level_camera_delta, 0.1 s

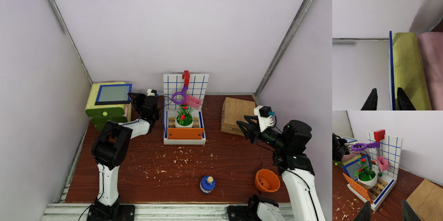R 311 577 413, -56 22 80, 82 0 57, 41. L -195 647 623, -74 0 67, -1 100 -1, 28. Camera 883, -1 78 63, 100 1 0

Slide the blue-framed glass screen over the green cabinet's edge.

R500500500500500500500 L497503513501502499501
